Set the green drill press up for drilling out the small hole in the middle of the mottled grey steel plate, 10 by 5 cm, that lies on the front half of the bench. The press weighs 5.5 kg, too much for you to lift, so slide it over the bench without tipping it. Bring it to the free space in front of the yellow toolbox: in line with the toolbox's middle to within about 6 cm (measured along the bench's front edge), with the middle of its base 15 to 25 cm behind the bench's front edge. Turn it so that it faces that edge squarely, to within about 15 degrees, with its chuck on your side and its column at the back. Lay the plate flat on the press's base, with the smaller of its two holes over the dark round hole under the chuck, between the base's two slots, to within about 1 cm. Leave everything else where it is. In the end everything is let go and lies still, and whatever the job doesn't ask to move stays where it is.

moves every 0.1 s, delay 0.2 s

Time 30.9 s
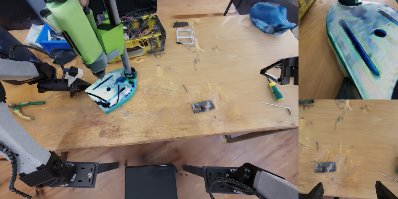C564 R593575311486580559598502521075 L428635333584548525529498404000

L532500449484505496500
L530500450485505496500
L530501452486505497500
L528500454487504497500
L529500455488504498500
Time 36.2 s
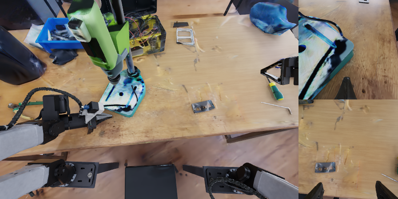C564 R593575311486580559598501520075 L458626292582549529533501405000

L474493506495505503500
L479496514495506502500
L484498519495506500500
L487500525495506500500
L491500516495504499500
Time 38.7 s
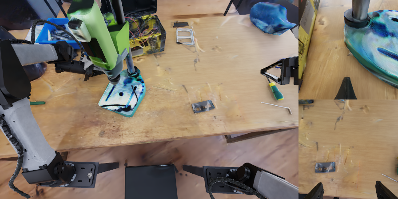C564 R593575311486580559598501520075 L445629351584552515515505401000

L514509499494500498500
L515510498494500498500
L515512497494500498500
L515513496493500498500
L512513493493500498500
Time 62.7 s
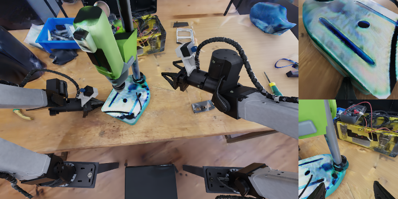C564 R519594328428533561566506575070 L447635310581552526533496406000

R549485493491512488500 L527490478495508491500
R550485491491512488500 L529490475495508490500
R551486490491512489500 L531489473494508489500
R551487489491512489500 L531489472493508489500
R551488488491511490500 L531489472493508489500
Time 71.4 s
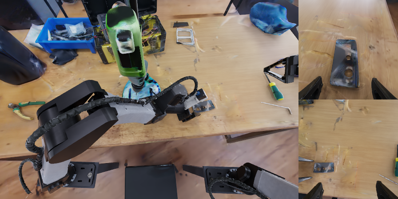C564 R594574312486579559598501522076 L552631304585550517522497402072

L507489502502500496500
L504493501502499497500
L502496501
L501498501
hold
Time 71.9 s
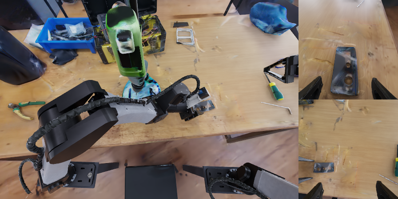C564 R594574312486579559598501522076 L554627304587547518521498402072

L499502501
L499502501
L499502500
L499502500
L499502500
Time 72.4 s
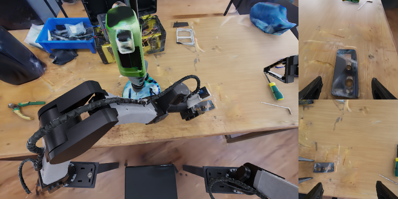C564 R594574312486579559598501522076 L555627304587545519522499402072

L499502500
L499502500
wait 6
L501509501
L502516501
L503519502
L504514503501501499500
L506504504502501497500
L508497504503501496500
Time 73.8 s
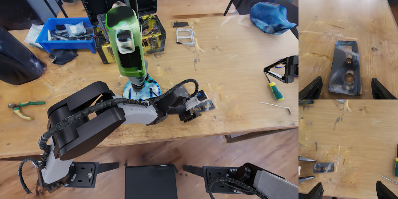C564 R594574312486579559598501522076 L554634304585549518522497403072

L507499503502501497500
L505499503502501497500
L503502502
L502505501
L501506500
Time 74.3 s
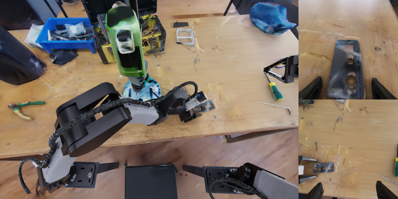C564 R594574312486579559598501522076 L555636305586546519522499403072

L500506500
L499506500
L499506499
L499506499
L499506499
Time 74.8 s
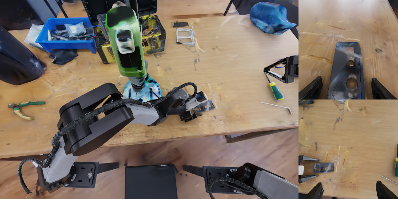C564 R594574312486579559598501522076 L556636305588544520522500402072

L499506499
L499506498
L499505497
L498505498
L498505498
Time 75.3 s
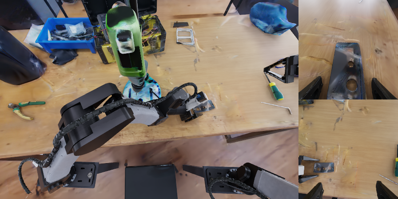C564 R594574312486579559598501522076 L557636305588544519521500402072

L498505498
L498505498
L498505498
L498505499
L498505499
L498504498498500502484
L498503498498500502484
L498504498498500502481
L498503498498500502489
L498503498499500501494
L498503498
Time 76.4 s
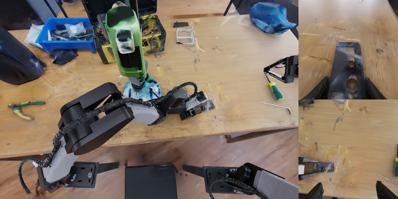C564 R594574312486579559598501522076 L556636306588544519521500402051

L499502498
L498503498
L498502498499500501460
L499502498
L499502498
L499502498
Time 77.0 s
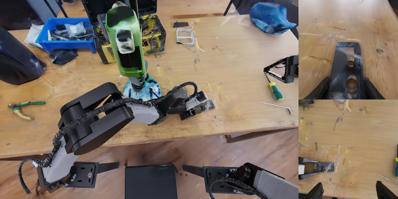C564 R594574312486579559598501522076 L556636306588544519521500402050

L499502498
L498495498
L498488498
L494478497499498501490
L490468496499497502490
L480465491500493501490
L473463489502490499490
L477463494505490496490
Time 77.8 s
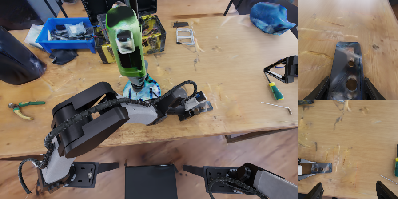C564 R594574312486579559598501522076 L553635303585549518522497403050

L478459497507489493490
L478455500508487492490
L476452499509487491490
L476448500510485490490
L476445502511484488490
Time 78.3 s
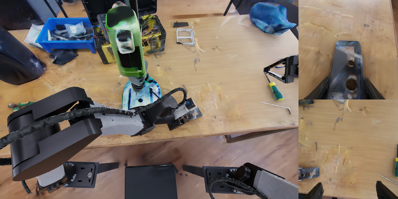C564 R594574312486579559598501522076 L538634294579557522531495405050

L478443504511484487490
L473445510512480487490
L469446516512476487490
L477445516513478485490
L479445515514476484490
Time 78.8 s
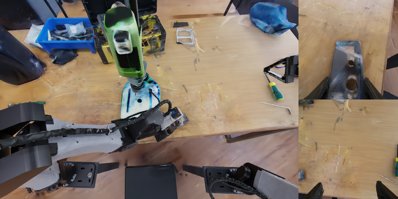C564 R594574312486579559598501522076 L522632286572561532543497410050

L478447516514474483490
L487449518513478483490
L485451521513476483490
L484453522513475483490
L486455522513477484490
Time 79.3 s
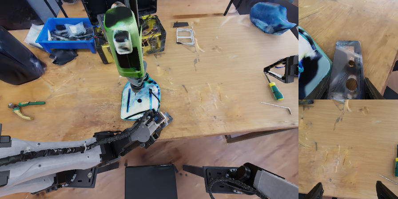C564 R594574312486579559598501522076 L507631284561561550562503421050

L483458524513476485490
L480461528513474486490
L475464529513472488490
L473465531513472489490
L472466534514471491490
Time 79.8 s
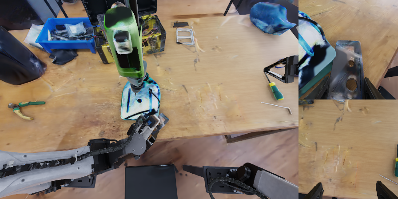C564 R594574312486579559598501522076 L503629280559558557569500428050

L470467536514471492490
L469468538515470493490
L466469539515470494490
L464469540516469495490
L462470541517468496490
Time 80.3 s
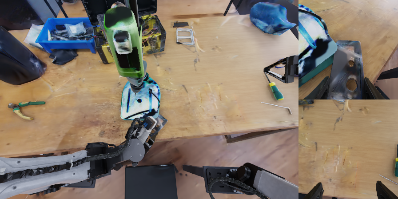C564 R594574312486579559598501522076 L502629278558557558573496432050

L462471542517469497490
L463471543517469497490
L463470543517470498490
L464470543518470498490
L464470544518471498490
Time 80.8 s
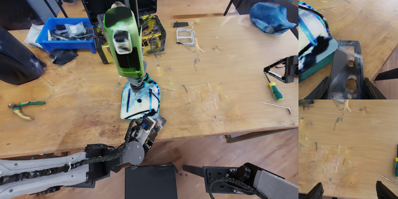C564 R594574312486579559598501522076 L501628277557557559575493434050

L465470544518471498490
L465470544518471498490
L465470544518471498490
L465470544518471498490
L470473538516474498490
L475476532514478499490
L483481523511483499490
L491485515508488500490
L499490507504493500490
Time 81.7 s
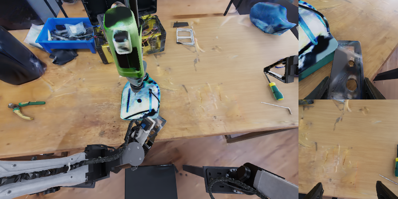C564 R594574312486579559598501522076 L501628277557557559575493434050

L508493500501498499490
L510483500505499497490
L514469500510500493490
L511455506516496489490
L507447510519493487490
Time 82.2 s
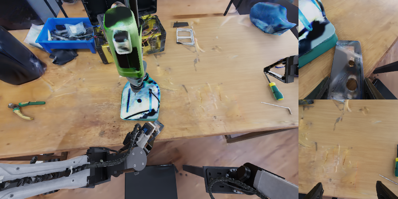C564 R594574312486579559598501522076 L499633273552563557574499433050

L500448517518486486490
L495453524515480485490
L491460526512477486490
L489463526511475486490
L493463525510478485490
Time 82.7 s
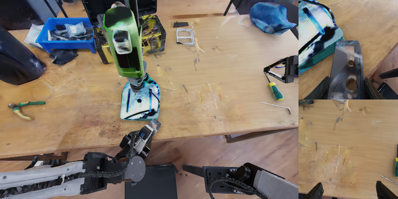C564 R594574312486579559598501522076 L496629273548558566578507437050

L491463529511476486490
L488463531512475487490
L484464533513474488490
L483464534515475490490
L481465535516474491490
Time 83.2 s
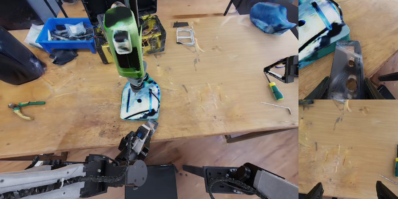C564 R594574312486579559598501522076 L494629273543559569583503445050

L479465537517474492490
L477465539517473493490
L474466540518472494490
L472466541519471495490
L472467541520473496490
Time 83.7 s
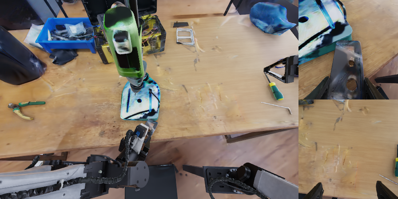C564 R594574312486579559598501522076 L494629273541559569587498450050

L472467541521474497490
L472468541521475498490
L472468541522475498490
L472468541522476499490
L472468541522476499490
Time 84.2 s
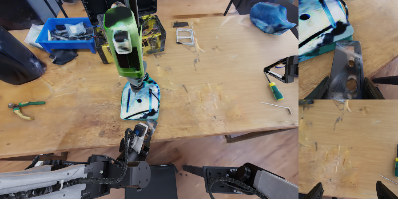C564 R594574312486579559598501522076 L494628273540560569588495453050

L472468541522476499490
L472468541522476499490
L476472533519479499490
L479476525516482499490
L485482514512487500490
L494487503507493499490
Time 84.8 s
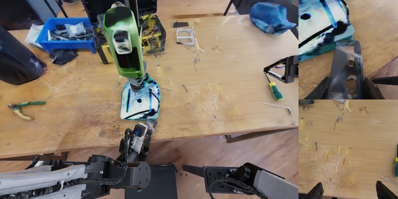C564 R594574312486579559598501522076 L494629273539560570589496454050

L504490494502499497490
L517491485498504494490
L522481487502505490490
L522472492507504488490
L520464497511503488490
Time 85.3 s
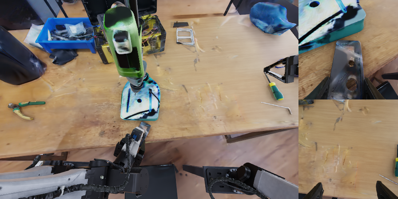C564 R594574312486579559598501522076 L488632269532564570589505455050

L518458501514501487490
L516451507516499485490
L514447511517498484490
L512447513516496484490
L512447513515496483490
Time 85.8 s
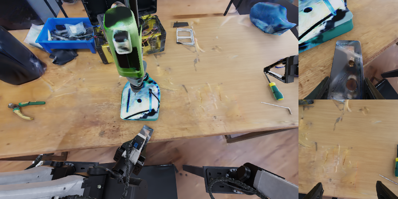C564 R594574312486579559598501522076 L490629266537560571586508449050

L513454510512496484490
L513460509510496485490
L513465507508497486490
L513467506507497486490
L513468506506497486490
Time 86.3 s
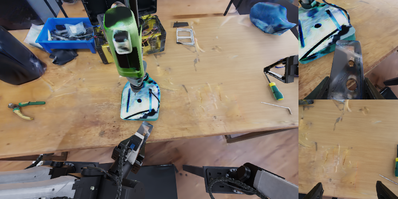C564 R594574312486579559598501522076 L489623268538553576586510450050

L514468506506497485490
L513470505505497486490
L512477504504497489490
L509485502503498492490
L508490501501499494490
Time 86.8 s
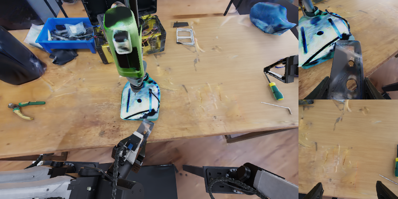C564 R594574312486579559598501522076 L490619269540547579587506451050

L506494500500500496490
L504498499
L502500499
hold
hold
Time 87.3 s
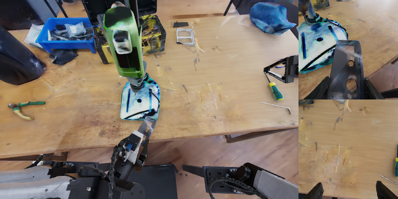C564 R594574312486579559598501522076 L493615269542542580588502453050

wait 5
L497503506499497501490
L494504513499495501490
L490506525499490501490
L485508535499486501490
L485510540499485501490
L488510541499486500490
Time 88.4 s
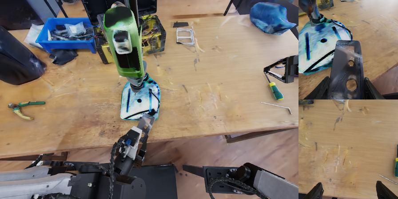C564 R594574312486579559598501522076 L491615274537543583591502459050

L492510540499489500490
L496509540499491499490
L500508539499494498490
L503507537499496498490
L506505526
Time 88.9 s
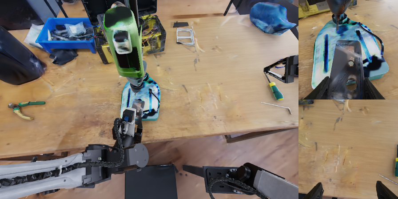C564 R594574312486579559598501522076 L484620291518544588598504478050

L507505522500500498490
L507505519500500498490
L504506519
L503507515
L504508511500500498490
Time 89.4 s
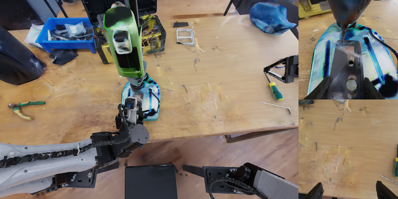C564 R594574312486579559598501522076 L484623301513545588599504483050

L504507507
L503507505
L502507505
L502507505
L501510505
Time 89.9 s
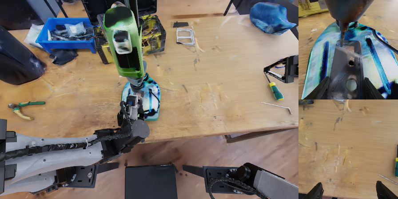C564 R594574312486579559598501522076 L485625304513545589599503484050

L500510504
L500510504
L499507503
L499505502
L498505501
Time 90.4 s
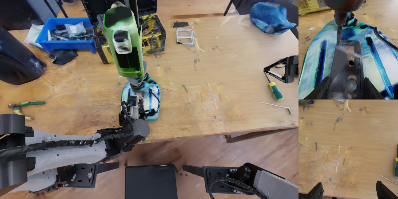C564 R594574312486579559598501522076 L485627305513544589599502484050

L497505501
L497506501
L497505501
L497505500
L497505499
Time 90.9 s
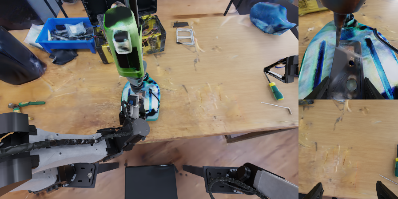C564 R594574312486579559598501522076 L486628306514544589599501484050

L497504498
L497504498
L497504498
L497504498
L497504498
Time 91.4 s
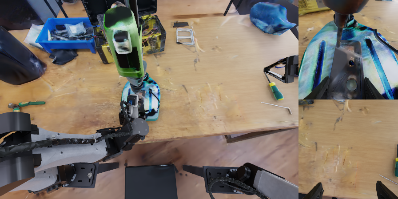C564 R594574312486579559598501522076 L486628306514543589599500484050

L497504498
L498504499
L498504499
L498504499
L498504499
L498504499
L498504499
L498503499
L498503499
L498503499
L499502499
L499502499
L499502499499500501523
L499502499499500501523
L499502499499500501521
L503501499
L503501499
L503501499
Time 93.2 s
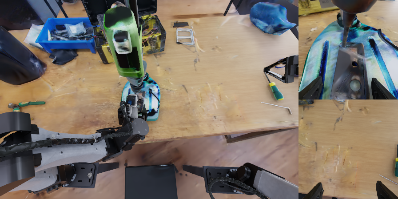C564 R594574312486579559598501522076 L484628306512543589599502486071

L503501499
L502496493
L501490487
L500483479
L500476475
L497470472500504497500
L493462473500505494500
L484455475498507493500
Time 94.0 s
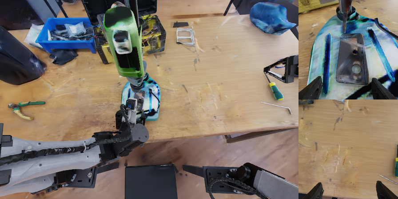C564 R594574312486579559598501522076 L482627299512549586598508481071

L480453478496510493500
L474458482492513495500
L470465485489515498500
L470472488488515501506
L475475487488516502506
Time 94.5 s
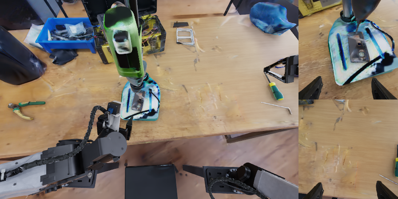C564 R594574312486579559598501522076 L472613290523554581595504470071

L492479490492514500500
L506477494497511496500
L514479498502508494500
L516474503505505491500
L517469507507502489500
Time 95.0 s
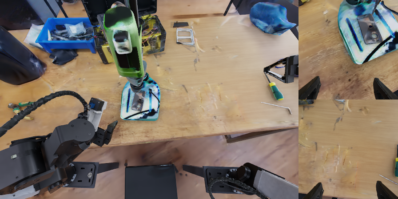C564 R594574312486579559598501522076 L460613285526570567591506459077

L517468509508501488500
L515470509508500488500
L512477508507500490500
L509485505505500493500
L506490504503500496500
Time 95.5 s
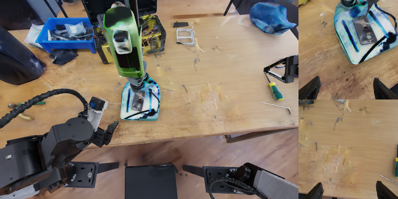C564 R594574312486579559598501522076 L462609285530568567590504456077

L504494503
L501499502
hold
L498503500
L498503500
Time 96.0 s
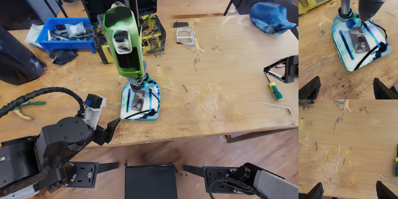C564 R594574312486579559598501522076 L464605286535563570590500456077

L498502500
L498502500
L498502500
L498502500
L498502500
L498502500
L499502499
L499502499
L499502499
L499502499
L499502499
hold
